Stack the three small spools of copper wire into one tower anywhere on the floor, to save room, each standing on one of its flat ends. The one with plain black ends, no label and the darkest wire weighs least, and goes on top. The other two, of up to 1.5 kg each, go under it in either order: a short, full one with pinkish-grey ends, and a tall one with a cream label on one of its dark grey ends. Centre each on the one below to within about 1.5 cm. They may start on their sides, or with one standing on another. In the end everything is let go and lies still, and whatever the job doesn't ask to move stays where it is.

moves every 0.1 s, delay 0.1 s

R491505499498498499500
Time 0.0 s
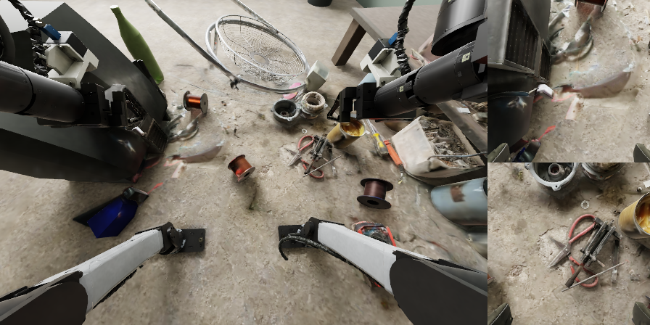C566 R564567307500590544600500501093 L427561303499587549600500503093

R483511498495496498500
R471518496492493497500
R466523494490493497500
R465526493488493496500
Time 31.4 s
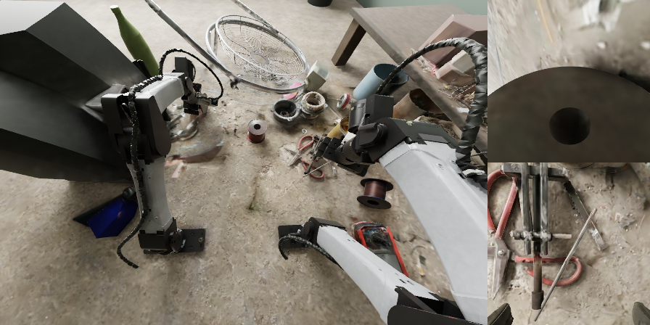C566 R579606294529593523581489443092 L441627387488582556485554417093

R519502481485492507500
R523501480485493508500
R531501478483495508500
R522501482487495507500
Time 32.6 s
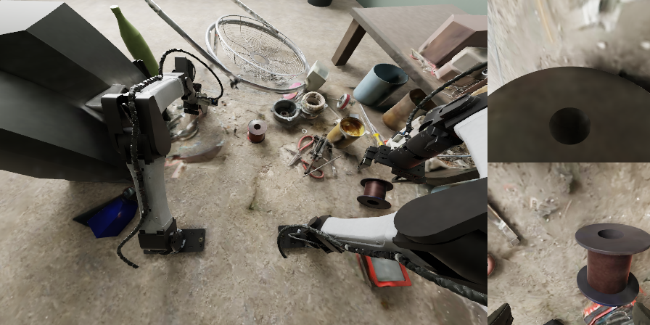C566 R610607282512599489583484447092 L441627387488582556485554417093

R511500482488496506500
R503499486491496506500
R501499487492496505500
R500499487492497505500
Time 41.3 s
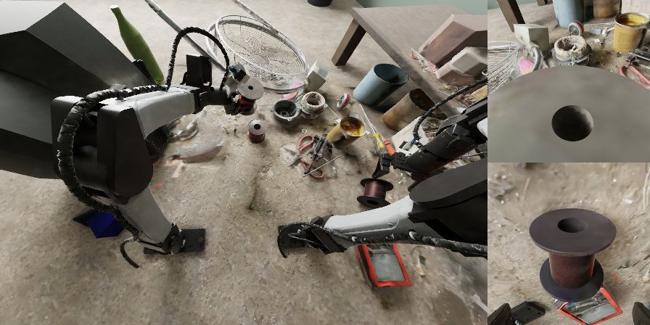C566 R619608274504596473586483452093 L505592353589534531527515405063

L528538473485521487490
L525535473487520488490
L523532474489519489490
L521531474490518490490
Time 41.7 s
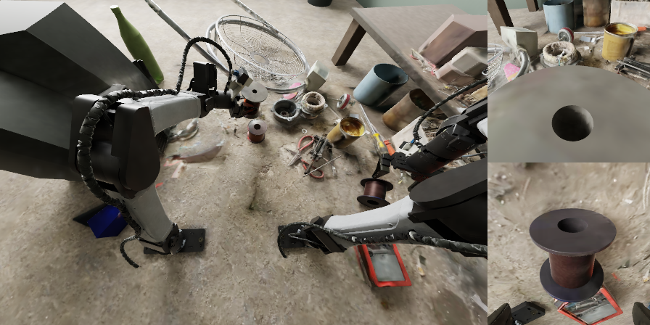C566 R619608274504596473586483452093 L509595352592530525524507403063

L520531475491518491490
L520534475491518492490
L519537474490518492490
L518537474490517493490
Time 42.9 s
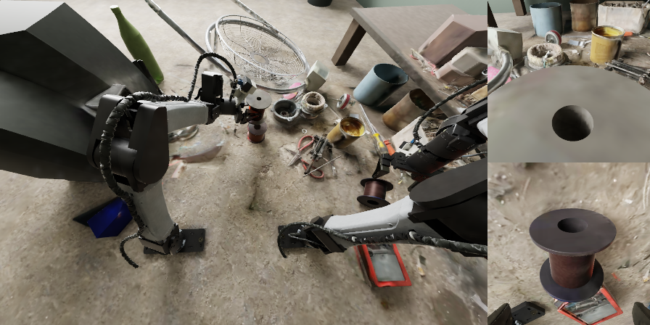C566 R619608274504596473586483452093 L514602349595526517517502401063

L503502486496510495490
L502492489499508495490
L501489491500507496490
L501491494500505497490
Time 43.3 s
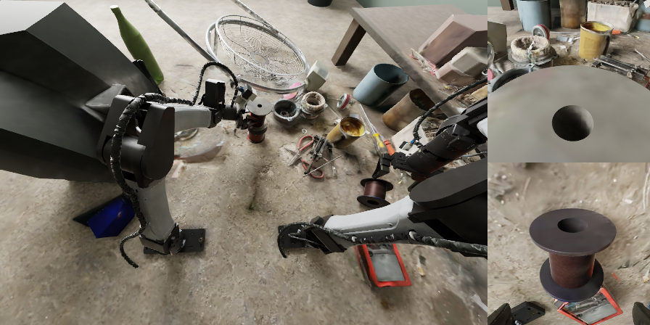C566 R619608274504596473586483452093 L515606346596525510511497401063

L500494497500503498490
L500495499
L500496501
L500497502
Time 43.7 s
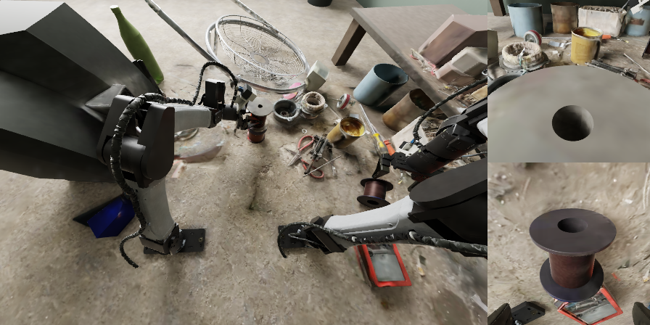C566 R619608274504596473586483452093 L516605344597522506507496400063

L500497502
L500497502
L500497502
L500498502
L500498502
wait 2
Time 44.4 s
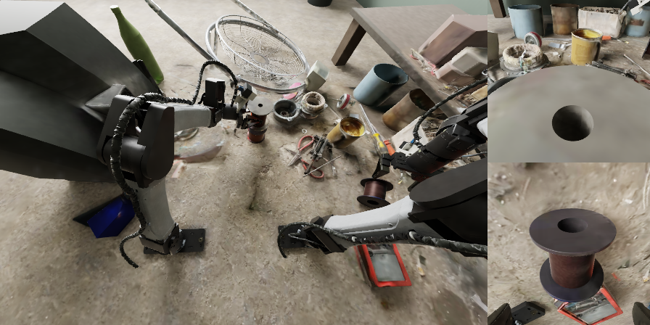C566 R619608274504596473586483452093 L516604344597522506507497400063

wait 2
L500506499
L500509499
L500512499
L499512499
L499514499
L499517499
L500520499
L500523498
L499523498
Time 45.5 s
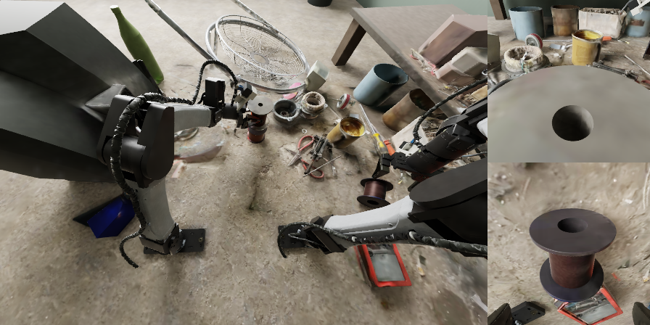C566 R619608274504596473586483452093 L516604345597521506507499400063

L498523498497499502490
L498522497497499502490
L498522497497499502490
L499522497497499502490
L498522497497499502490
L498521497497499501490
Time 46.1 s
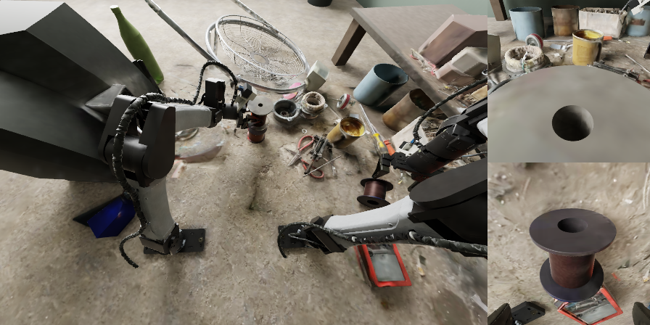C566 R619608274504596473586483452093 L516605345598521506507499400063

L498517498498499501490
L500508500
L500499502
L500498502
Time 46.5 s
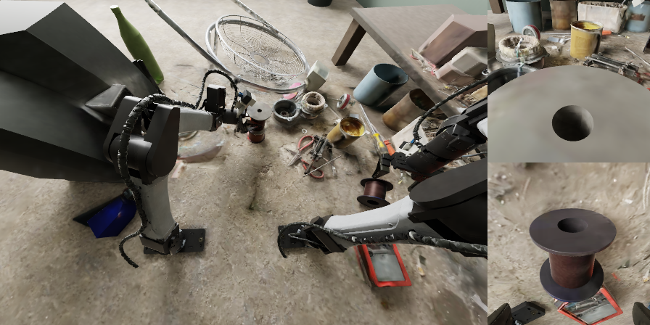C566 R619608274504596473586483452093 L516610344597522506507497400063

L500498502
hold
hold
hold
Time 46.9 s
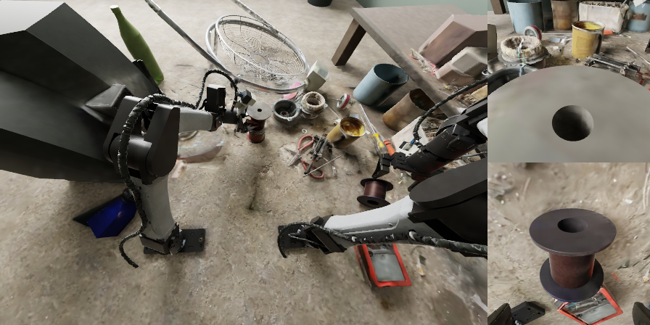C566 R619608274504596473586483452093 L516610344597522507507497400063

L500501500
L500503500
L499508499498499501490
L499513499496499502490
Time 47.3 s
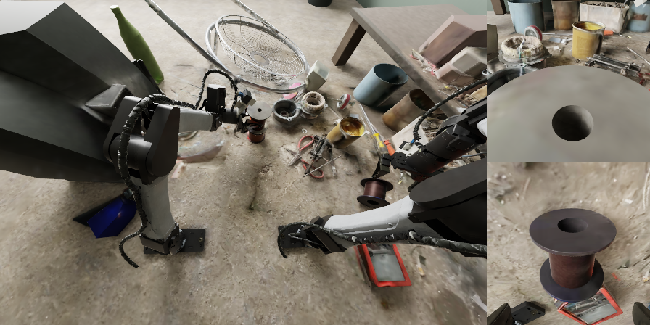C566 R619608274504596473586483452093 L516610344597522507508498400063

L498516498495499502490
L499514498495499502490
L499514498495499502490
L499514498495499502490
L499514498495499502490
L499514498495499502531
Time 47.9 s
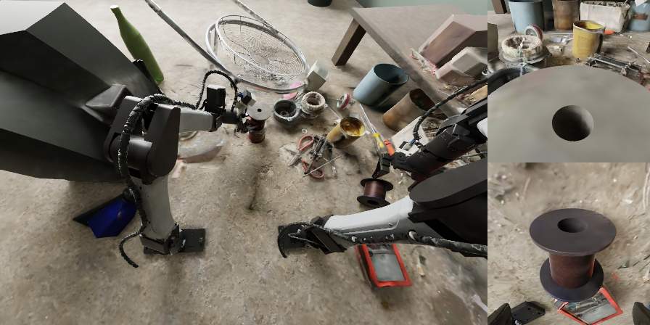C566 R619608274504596473586483452093 L516610344597522507508497400063

L499514498495499502531
L498515498495499503527
L496524498489497506500
L496527497487496507500
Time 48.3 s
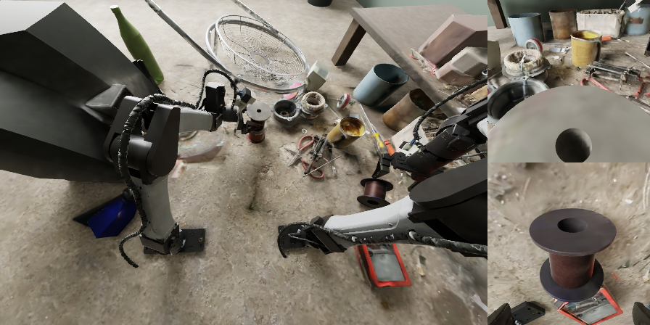C566 R619608274504596473586483452093 L516607345598518506505505400092

L496527497487496506500
L497525497488496506500
L497517497491498504500
L498509497494499502500
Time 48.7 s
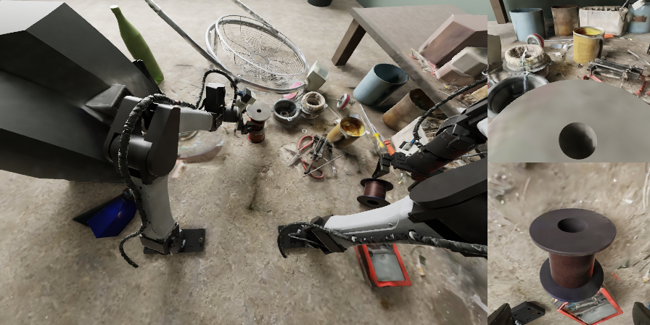C566 R619608274504596473586483452093 L516608345598520508507502400092

L499506496495500501500
L500506496496500501500
L499506496496500501500
L499506497496500501500
L499506497496500501500
L499506496496500501500
L499505497496500501500
L499505497496500501500
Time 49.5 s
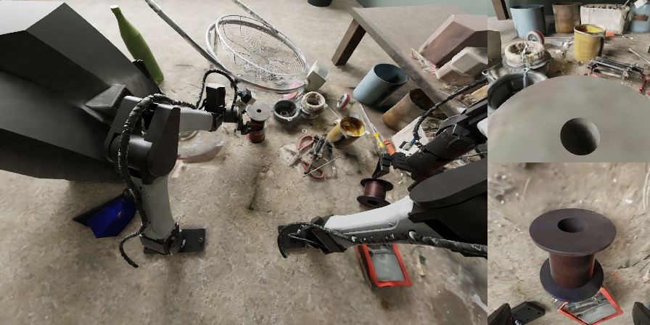C566 R619608274504596473586483452093 L516609345597521508508501400092

L499504497497500501500
L499503498
L500502499
hold
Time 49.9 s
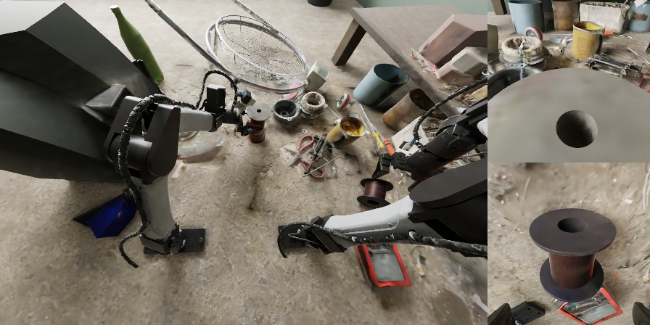C566 R619608274504596473586483452093 L516610344597522507508498400092

hold
hold
R502506499500500499500 L491497499
R504512497501501498500 L483495499
R505523494 L471491497
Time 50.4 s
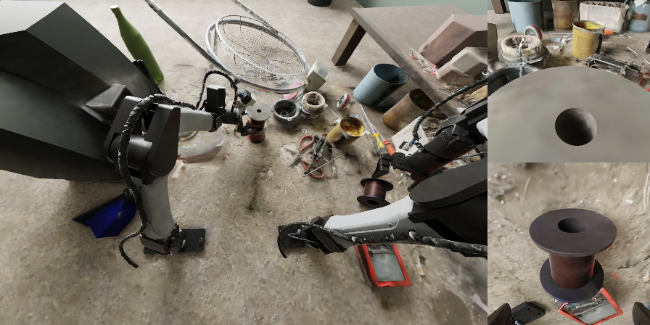C566 R618609274504596472586483452093 L515611344597523507508496400092

R508529491 L459483497
R509523494501500497500 L466480496502501499500
R510523496502499497500 L468478492500498500500
R510525497502499496500 L469478488498496502500
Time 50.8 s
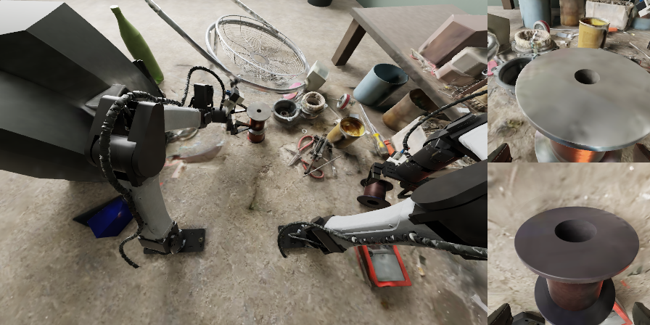C566 R618617271502596472585483450093 L504608345596524511512496401092

R509527495501499497500 L468480488496494503500
R508525495 L464476488495489504500
R509523496 L462478486493484506500
R508518497 L473485488493487506500
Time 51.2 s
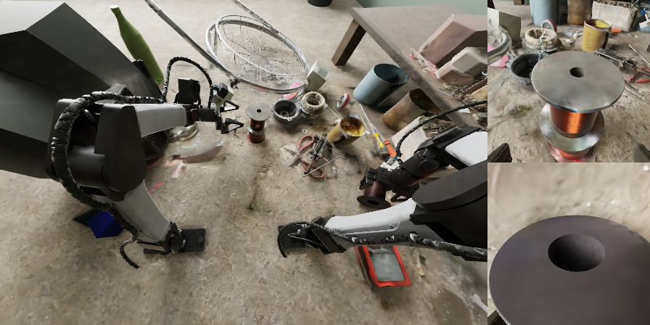C566 R618625269503596473585483450093 L494602341594528517520493402092

R506516497499499499500 L473484489493485507500
R506514497 L470485489491483507500
R504513497 L474491489491485506500
R503511496 L471486489491484506500
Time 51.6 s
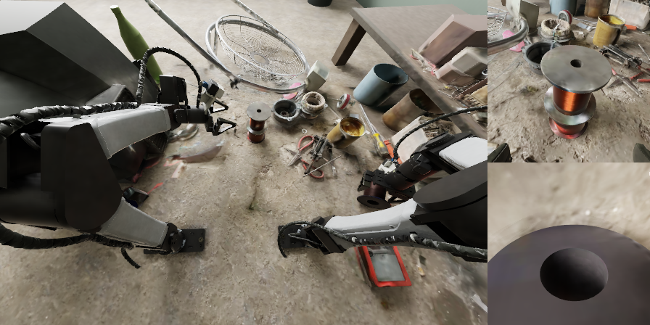C566 R619628268505596474585482450093 L486596336589536529535489407092

R503509497 L469486487490482507500
R503508497 L473492488491485506500
R502508497 L471488487491484507500
R501508497 L469488485489482507500
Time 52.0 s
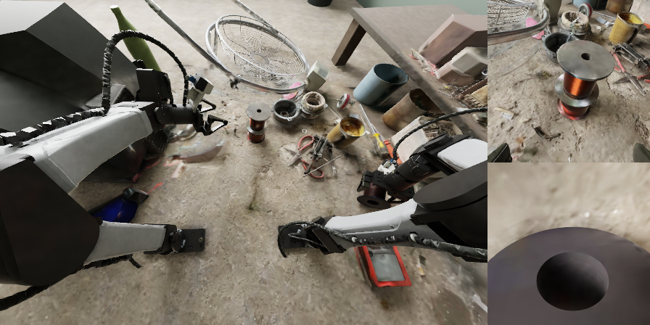C566 R620629268505596474585482450093 L478590333581543540549486414092

R501506497 L473493487490485506500
R501503498 L470489485490483506500
L468489483489482507500
L473492487490485506500
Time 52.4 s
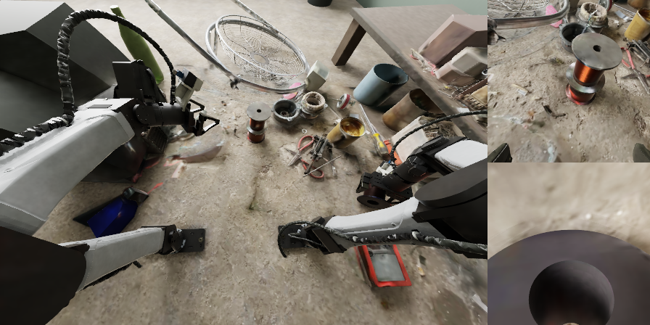C566 R620630267504596472585482451093 L470586328571552548563484424092

L471486486491484506500
L468482486491482507500
L473483489493485506500
L471479487494483507500
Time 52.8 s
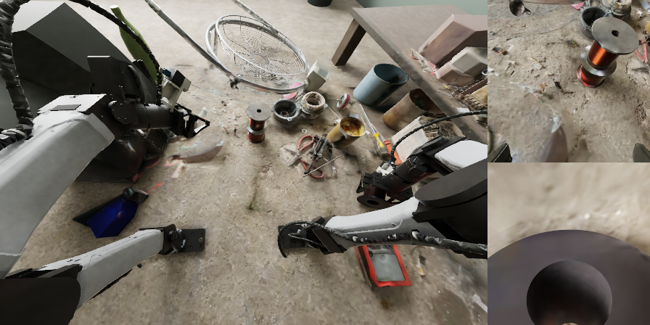C566 R620631267505596472585482451093 L462584323559561553575482437092

L468479484492482507500
L472484487493485506500
L469481485493483507500
L468481482491482508500
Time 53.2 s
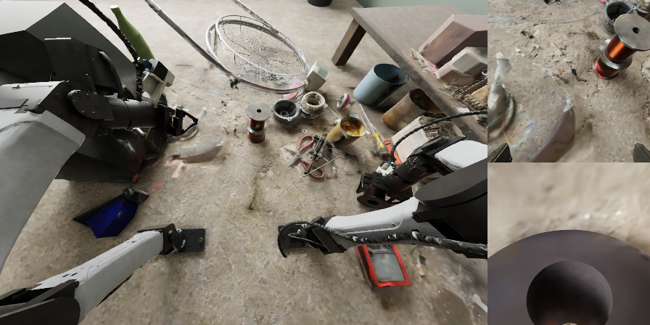C566 R620631267505596472585482451093 L454578319547568557585484450092

L473484486493485506500
L470480484493483507500
L468481480491481507500
L472484484493484506500
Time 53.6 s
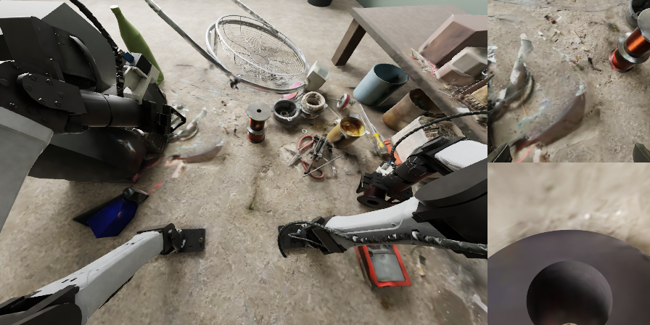C566 R620631267505596472585482451093 L447574315533575557592486464092

L470482482493483507500
L470485481492483507500
L473484483493485506500
L475486485493486506500
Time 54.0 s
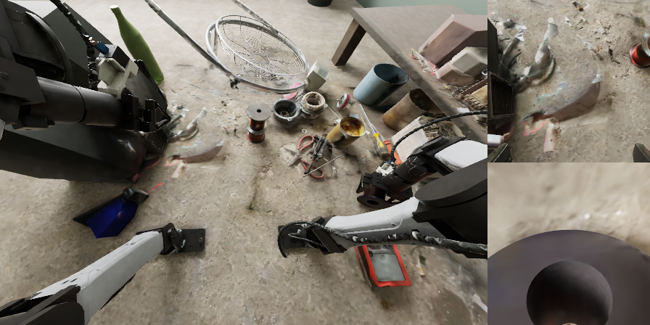C566 R620631267505596472585482451093 L439568310519580556598491480092

L478491486493487505500
L479492489493488504500
L481493491494489504500
L483494493496491503500
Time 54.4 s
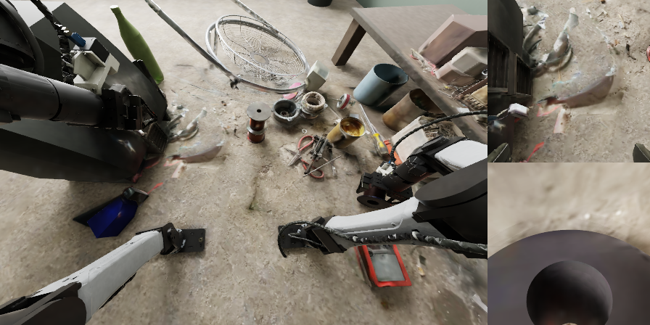C566 R620631267505596472585482451093 L433564306509584553599495491092

L488496495497493502500
L489495496498494502500
L490493498498494502500
L488492498498494503500
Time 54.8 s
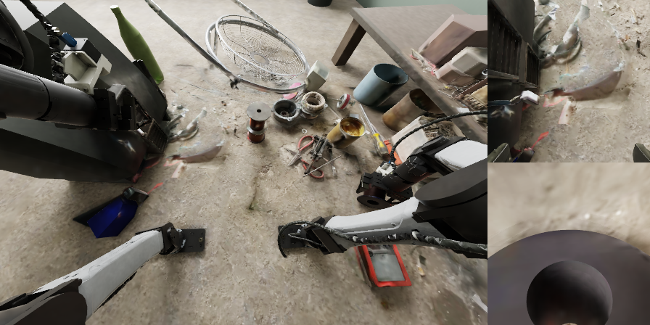C566 R620631267505596472585482451093 L431564304504586551600497497092

L487492498498494503500
L489494498498494502500
L491495499499496501500
L494497500500497501500
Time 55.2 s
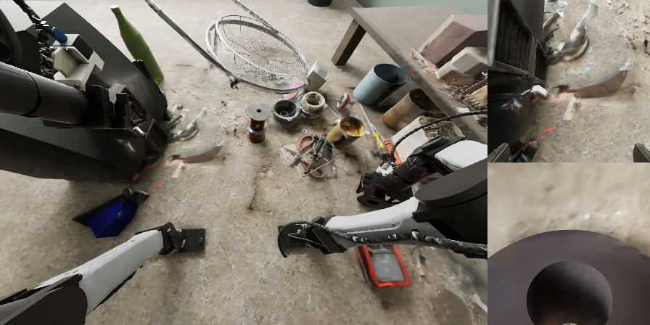C566 R620631267505596472585482451093 L429562303500587549600499500092

L495497501
L496497502
L496497502
L496497502
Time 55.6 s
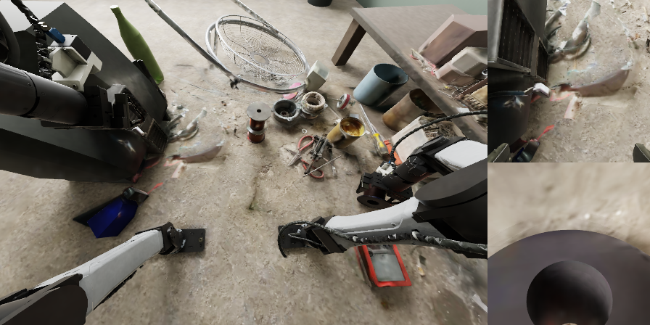C566 R620631267505596472585482451093 L428562302500587549600500502092

L497497502
L498498502
L499499501
hold
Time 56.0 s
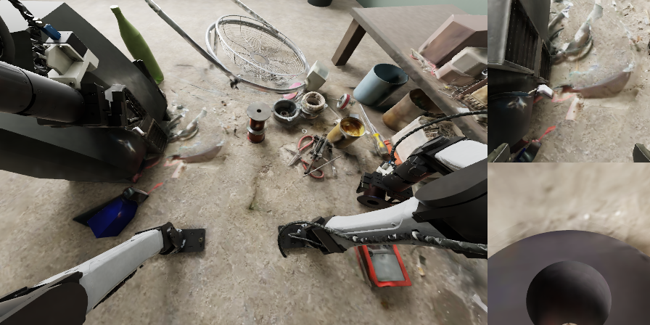C566 R620630267505596472585482451093 L427561303499587549600500503092

hold
hold
R499500500500500500460
R499500500500500500460
R499501500500500501460
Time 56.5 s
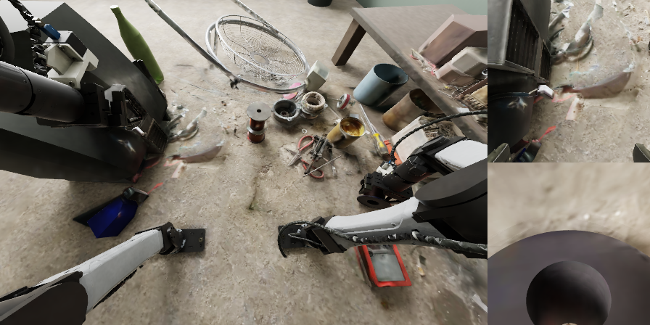C566 R620630267504596472585482451066 L427561303498587549600500503092

R500500500500500500460
R500500500500500500460
R500500500500500500460
R500494500
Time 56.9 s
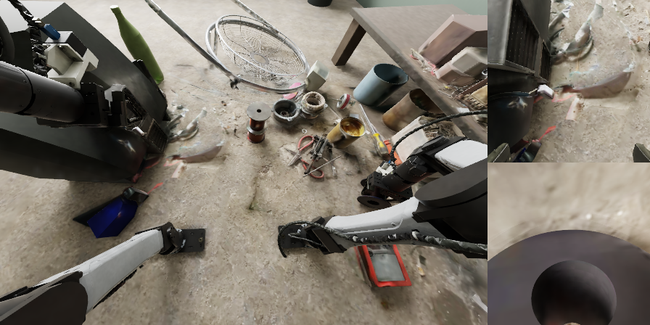C566 R620631267504596472585482451058 L427561303498587549600500503092

R500489500
R500476500
R500463500
R501448499
R503439499
R501435497500500497490
